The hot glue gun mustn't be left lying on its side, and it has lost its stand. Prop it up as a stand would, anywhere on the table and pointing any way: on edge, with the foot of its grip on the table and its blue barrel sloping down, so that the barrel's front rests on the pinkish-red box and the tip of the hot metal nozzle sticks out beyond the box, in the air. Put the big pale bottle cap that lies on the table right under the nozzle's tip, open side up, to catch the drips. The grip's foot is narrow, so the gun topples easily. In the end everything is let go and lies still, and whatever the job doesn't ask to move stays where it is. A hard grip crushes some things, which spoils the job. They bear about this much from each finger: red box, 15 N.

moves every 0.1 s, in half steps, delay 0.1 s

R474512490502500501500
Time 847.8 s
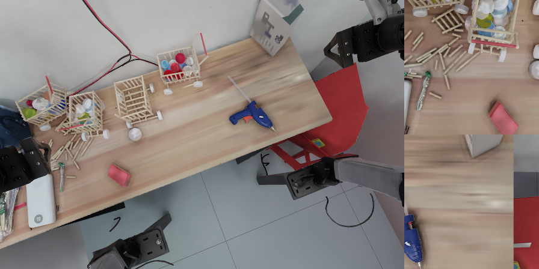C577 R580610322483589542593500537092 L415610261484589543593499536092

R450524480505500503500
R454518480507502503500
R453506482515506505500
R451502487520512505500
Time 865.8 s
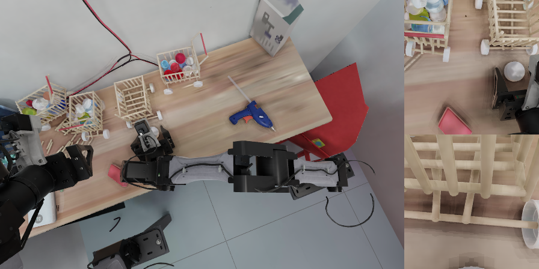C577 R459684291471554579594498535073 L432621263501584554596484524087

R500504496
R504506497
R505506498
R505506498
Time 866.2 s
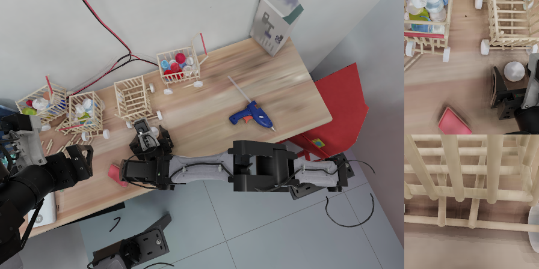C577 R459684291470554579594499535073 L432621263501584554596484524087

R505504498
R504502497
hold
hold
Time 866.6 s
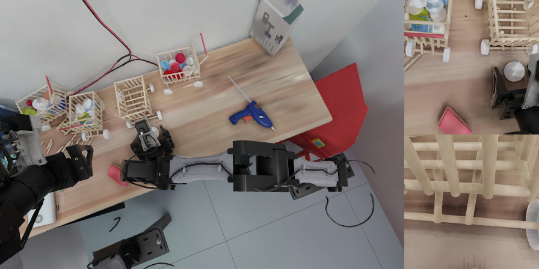C577 R459685291471554579593499535073 L432621263501584554596484524087

hold
R502500501501500498460
R502500501501500498460
R502500501501500498478
R502500501501500498491
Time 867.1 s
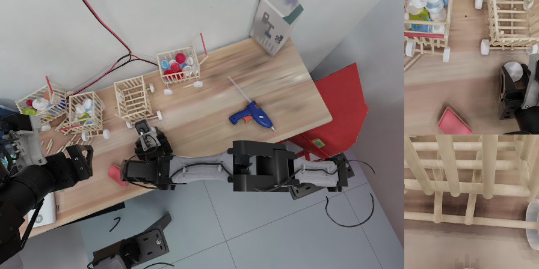C577 R459685291471554579593499535042 L432621263501584554596484524087

R502500501501500498491
R502500501500500500491
R505484494
R507468486
R511444477
R515420469
R512420470
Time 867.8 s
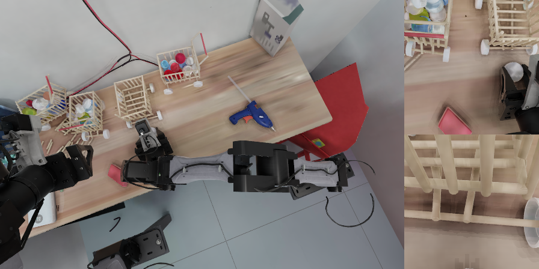C577 R461685290472555579593495536042 L432621263501584554596484524087

R505424480
R499432493500502509490
R498438499502504510490
R496440500502504510490
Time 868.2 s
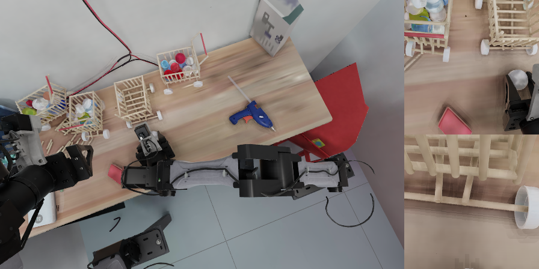C577 R462683287473556578593493537042 L432621263501584554596484524087

R494438499501504512490
R491442500501502512490
R489452499501502512490
R491472500501502507490
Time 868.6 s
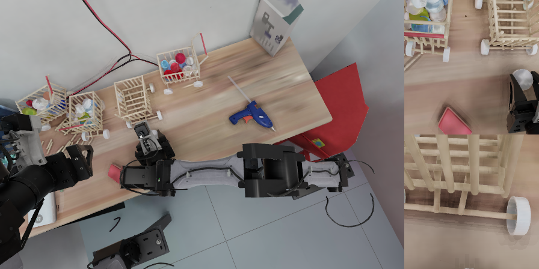C577 R462676287472555579593497535042 L432621263501584554596484524087

R496496498
R501510498
R504514497
R501514498
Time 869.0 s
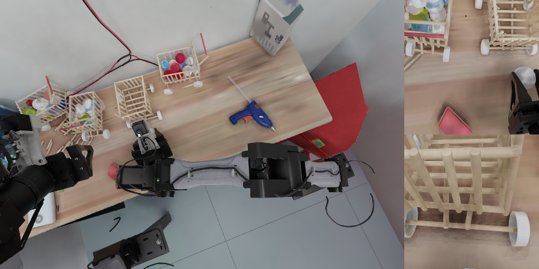C577 R461673287471554579594499535042 L432621263501584554596484524087

R501514498
R500512500
R500512500
R502512501
R502512501
R502512501
R512506503493500505490
R523502507483500512490
R541494511472502522490
R540466513462504537490
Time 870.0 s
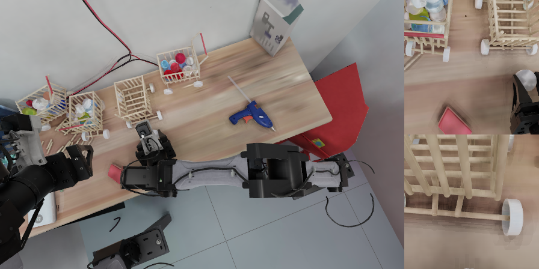C577 R465678286473557578594497535042 L433621263501584554596484524087

R532436522455506552490 L523508507507504495500
R526430524453508557490 L549516514514510489500
R523444517454506554490 L571522523524514483500
R522458510457504548490 L576508536535514481500
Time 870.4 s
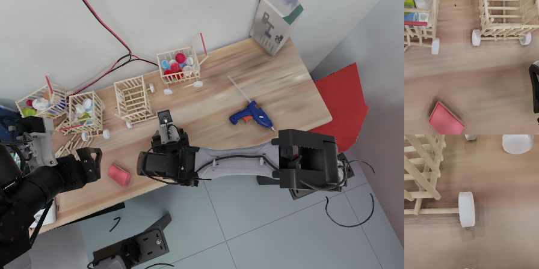C577 R475672290466566567594520528042 L439627263508585552596479519087

R513468504462500542490 L568496544540510481500
R513466504465500541490 L569492551543510480494
R514460507464500543490 L570492553543508479494
R514458507467500542490 L566490552541508480500
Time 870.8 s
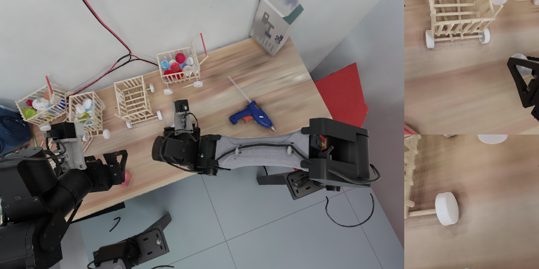C577 R481671291460571558592534522042 L450632265519578559595470509083

R514454507466500544490 L568486552543508479500
R513454506466500544490 L571484556547508476500
R512458503467500542490 L568482552544508477500
R513456504467500542490 L572476554547508476495
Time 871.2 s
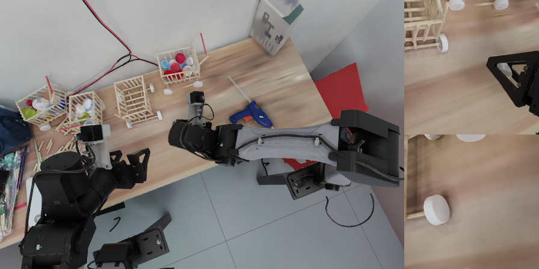C577 R487668294452573548586549511042 L464639268533568566591459496081

R516454503466500544490 L574470558548508474495
R514454502469498543490 L570470553548508474500
R513452504469498543490 L569468555549508472500
R513450502468498544490 L572464559551506471500
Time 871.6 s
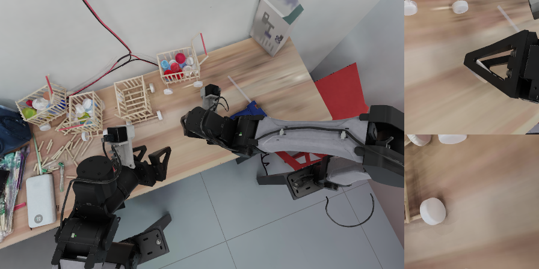C577 R493666295445573539580560499042 L476643271545555570586451483077

R513452502470496543490 L571464556549506472500
R515450501470496543490 L571464556549506472495
R513448500470496545490 L570462558551504471495
R512448499472496544490 L566454556551504471500
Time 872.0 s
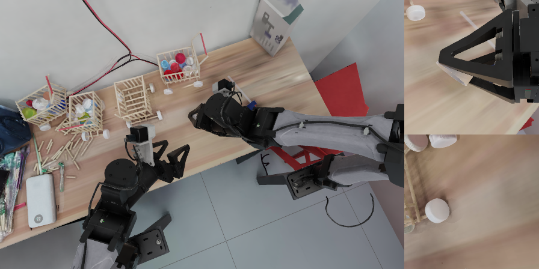C577 R499664297437571531571569487042 L489649275557543570578445470073

R513446500472496544490 L570452553553504468500
R514444498471494546490 L572444554557504465500
R514444498472494544490 L567442550555504464500
R521442499470494548490 L539428539548500470500
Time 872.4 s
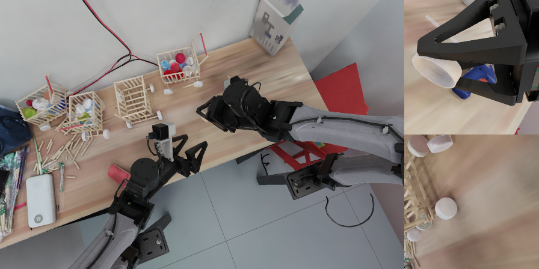C577 R504662300430567524561574473042 L501657279566531569570442459073

R525438499467494551490 L514410531543494474500
R529438499466494552490 L500412522536492480500
R524436496470492550490 L496436518525492485500
R515438492476490546490 L496454513519492489500
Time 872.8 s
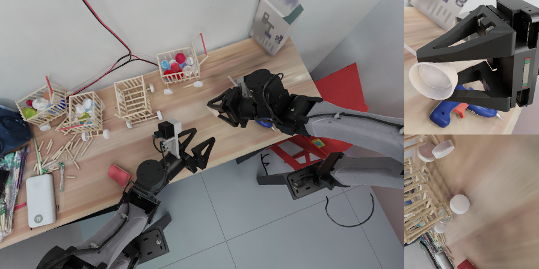C577 R511659302421559518547577456042 L504650282568517571566443451073

R502444486486488538490 L494462513516492490500
R502448486490488535490 L495468511512494493500
R504450487493488534490 L497478507509496495500
R508450493493490532490 L498488504
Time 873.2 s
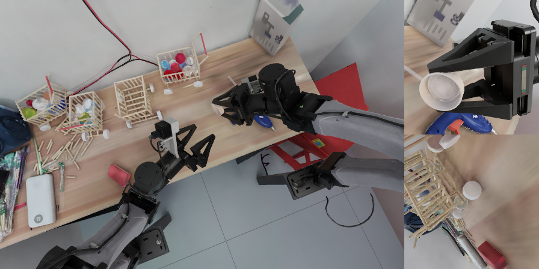C577 R513657302416553513540576448042 L503646283567511574565443450073

R508450493494490531490 L499494502
R506450492494490531490
R509452491494492531490
R507456490498490528490
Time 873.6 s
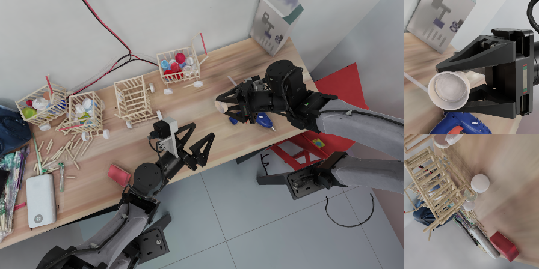C577 R516655303412547511533574442042 L503645283566509575565444449073

R503458488502490523490
R499458488506490520490
R497460488508490520490
R498464490508490520490
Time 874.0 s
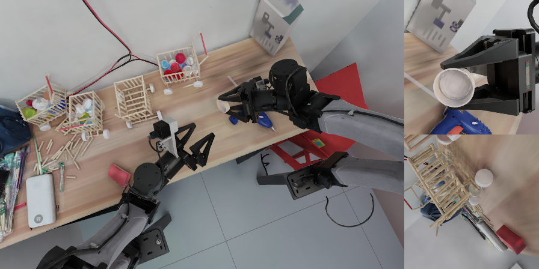C577 R516654303411545510531574440042 L503645283566509575565444449073

R498464490509490518490
R497468492508492515490
R496474494506492512490
R497486496504496506490
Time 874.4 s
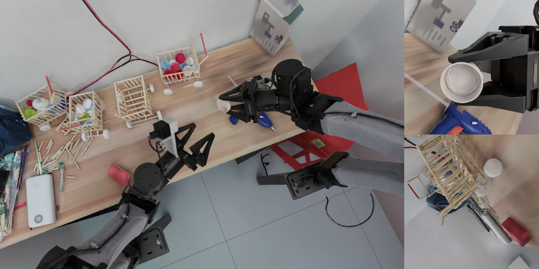C577 R516650302408538508527577443042 L503645283566509575565444449073

hold
hold
hold
hold
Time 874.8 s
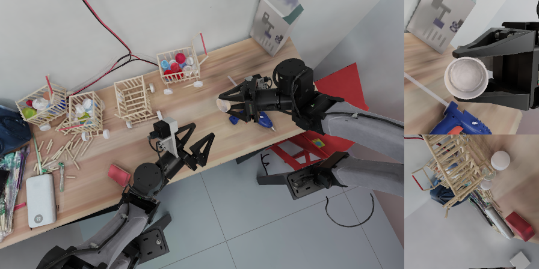C577 R516649302407537507527578444042 L503645283566509575565444449073

hold
L517504524
L533508547
L547508564498498499500
L546502566
L537496557504496497500
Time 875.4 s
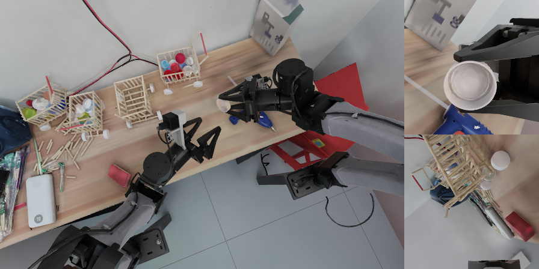C577 R516649302407537507527578444042 L510648290567512573565443450073

L528496549502496496500
L520500541
L515498529
L514500527
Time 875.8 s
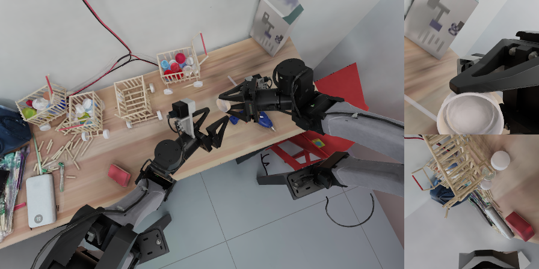C577 R516649302407537507527578444042 L513647296567511574565443449073

L513500524
L515502525
L514504522
L514506522
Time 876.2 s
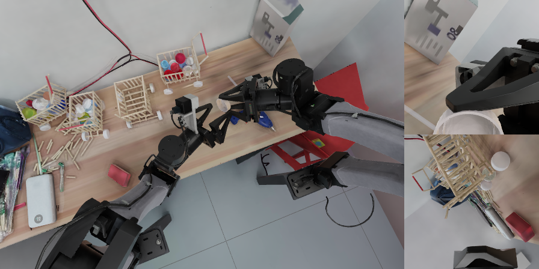C577 R516649302407537508527578444042 L515647299567510574565443449073

L514506522
L510506520
L506506516
L503508512
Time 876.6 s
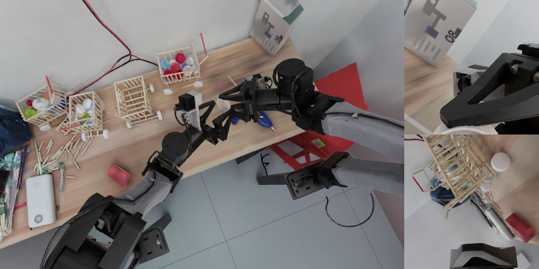C577 R516649302408537508527578444042 L517647300567509574565444449073

L502508510
L502508510
L502510510
L501508507
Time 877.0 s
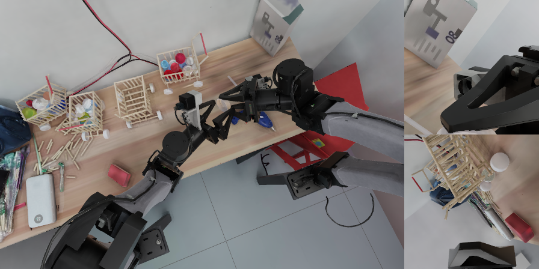C577 R516650302408538508527578443042 L517647301566509574565443449073

L500506504497498501461
L501502503500498500461
L502500501500498500480
L499500502500498500493
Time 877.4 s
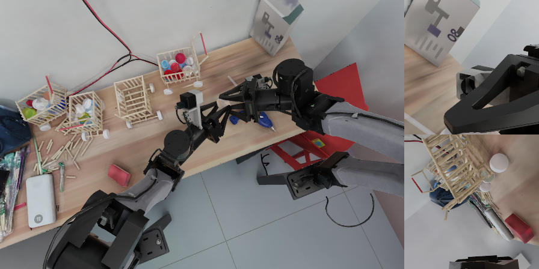C577 R516650302408538508527578443042 L517648301566510574565443450042

L497500501500498500493
L497500501500498500493
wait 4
R498498499499498502522
R498498499499498502522
R498498499499498502515
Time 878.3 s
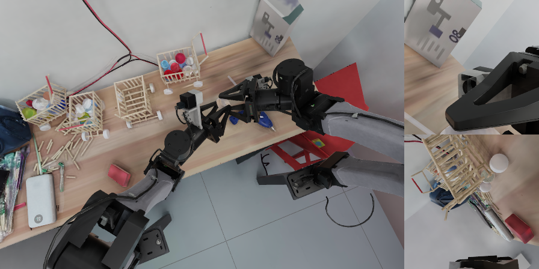C577 R516650302408538508527578443062 L517648302564510576566443451042

hold
L504500497
L504500497
R521492499 L504500497
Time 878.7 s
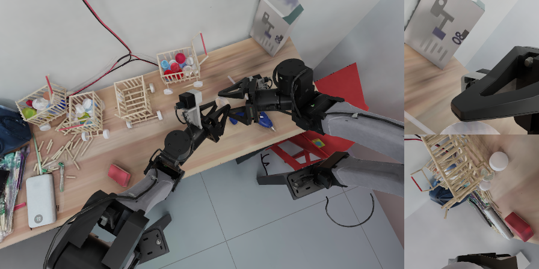C577 R516650302408538507527578443062 L517648302564510576566443452042

R543484498
R569474495 L487502489497506507490
R584474487 L471502482492508516490
R573490477498496495500 L466500477491508518490
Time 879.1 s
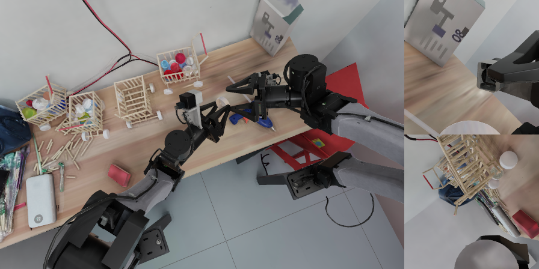C577 R524643304407534511522580444062 L517650301565514574567443452042

R545510475500486491500 L446490465490512526490
R523520475504476491500 L431494454486516533490
R510518483506478492500 L440506454484514532490
R508510493516472494500 L438516448481516535490
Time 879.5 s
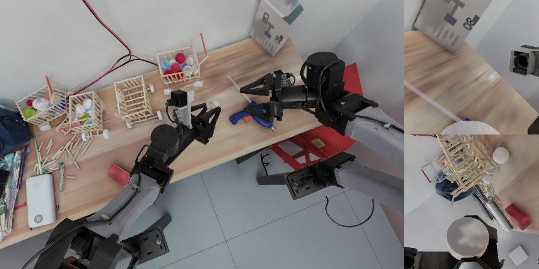C577 R530644302407536506528580446062 L507645299565524573572449453042

R506502496525466494500 L437532441474520541490
R507502499522470495500 L446530446476518535490
R507504495524468496500 L438514448478518536490
R509506491524464496500 L437504446480522537490
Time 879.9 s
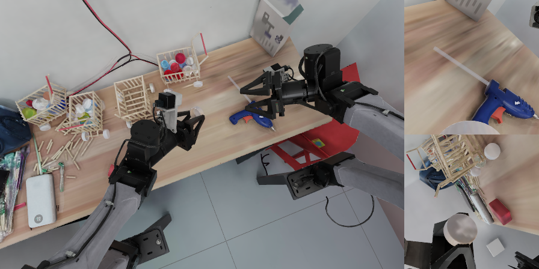C577 R530644302407538498535584460062 L497649293562543565578456455042

R508506493520468496500 L448498451484520532490
R508506493524466496500 L439498447482522533490
R511506487524462496500 L439506438478524536490
R510506489520468496500 L450504443481522531490
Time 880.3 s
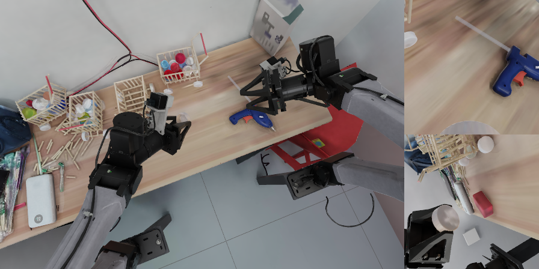C577 R530645303409540490542587474062 L489649290558557558581464454041

R512506488520466496500 L441500438481520531490
R514508485521464497500 L437500432479524534490
R513506486517470497500 L445494443482520529490
R513506486517466497500 L440494440483520532490
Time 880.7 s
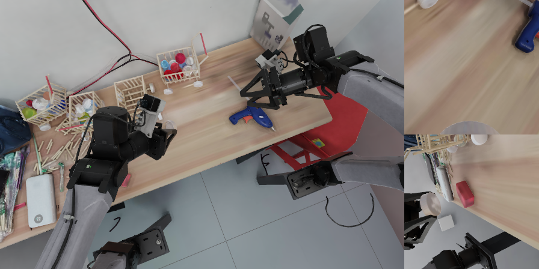C577 R531645304412544482546589493062 L479650285551571548583473452041

R514506485520464496500 L434500433478522536490
R512506488515470496500 L440502440481518531490
R517508484516468494505 L432502439479518534490
R519512484518466491505 L428510432473518538490
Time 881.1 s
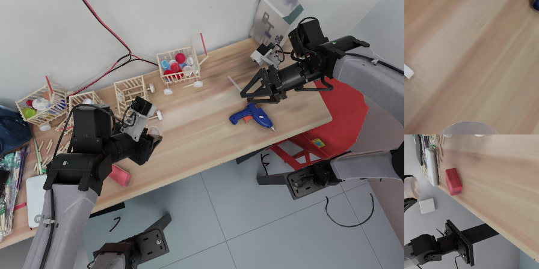C577 R531645304416547473545588512065 L469648279542582539583483447041

R517512488515470492500 L437510441476516533490
R518512486516468490500 L432512439472516535490
R520514481516464490500 L426514432468518538490
R519510484513468491500 L435510440474516532490
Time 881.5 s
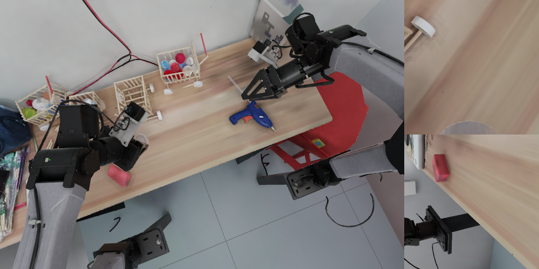C577 R532646305421552468544585530067 L459649274529591529582492443041

R518512482513468491500 L432508439474516532490
R519512478511468490500 L435508436472516531490
R518510482511468490500 L436506439472514531490
R516510481505476489500 L455504450478512523490
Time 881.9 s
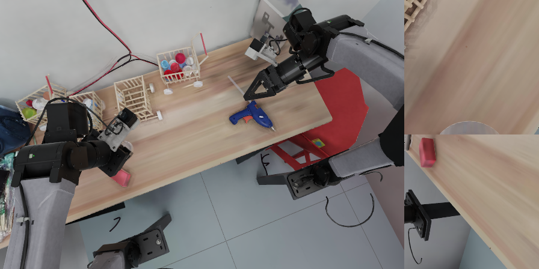C577 R534647306425556466541580543067 L450649270518596522580499440041

R515510478508470488500 L475504459482510514490
R516510476512464488500 L487502467486506507490
R517510479518456486500 L493500472489504504490
R519512478520452485500 L494500475490502502490
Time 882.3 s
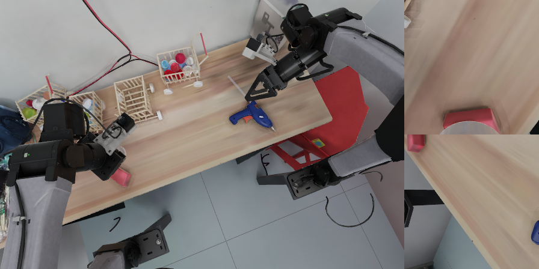C577 R534647307431562463536574557067 L446650267511598518578502437041

R522514477522450486500 L496500476490502502490
R525516476522450486500 L497498479491502500490
R526516477521450484500 L498498486493500501490
R526514477521450484500 L500498491
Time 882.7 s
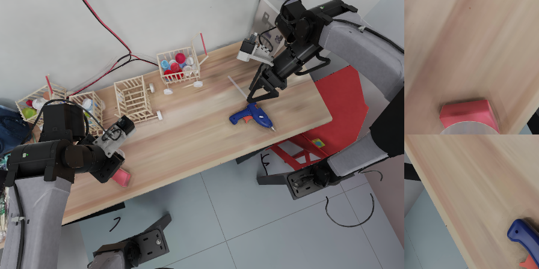C577 R535648308442572462523559577067 L446650264511598514577501436041

R526514479521450484505 L500500496
R528514478521450484505
R527514480522450482500
R527514480522450482500
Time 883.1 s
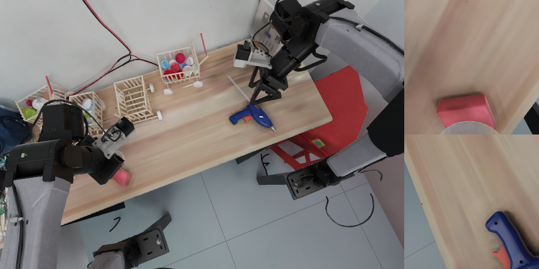C577 R536649308452580465507544590072 L446649264510599512577500437041

R529514481522448482500
R530512483522450482500
R530510483524450483500
R529506485526450483500
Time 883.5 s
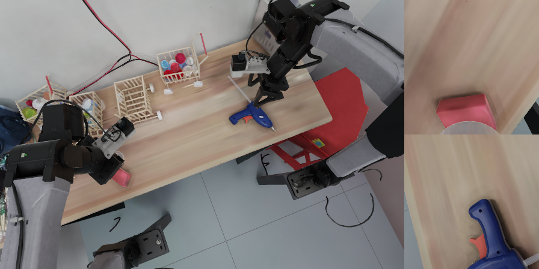C577 R538651309463588469489529595072 L446649264510599512577500437041

R528504487527450484500
R528502489531450486500
R528498493533450487500
R528498493535450488500
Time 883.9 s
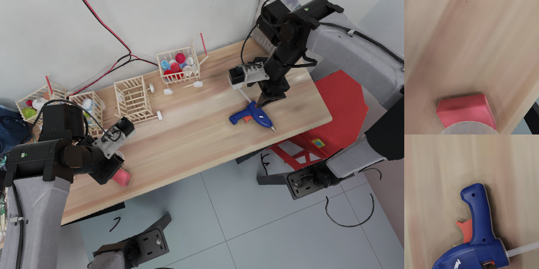C577 R539653309472592474471518594072 L446650264510599512577500437041

R528504491533450487500
R530508492532450484500
R526506492522462486500
R523504493514474489500
